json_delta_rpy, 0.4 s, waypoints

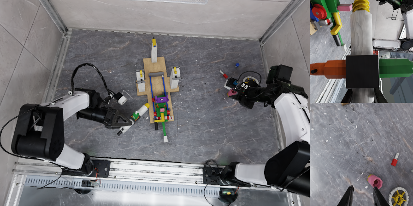R 344 -318 129, 37 38 -85, 90 -36 23, 32. L 179 126 135, -19 -97 -16, 1 -16 99, 26. Camera 23 20 829, 34 1 -94, 6 -100 1

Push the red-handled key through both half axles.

{"right": {"position": {"x": 133.5, "y": -45.7, "z": -78.6}, "rotation": {"roll": 10.9, "pitch": 9.7, "yaw": -25.3}, "grip": 0.33}, "left": {"position": {"x": -0.4, "y": 0.2, "z": -1.2}, "rotation": {"roll": 0.3, "pitch": 0.0, "yaw": -0.2}, "grip": 0.13}}
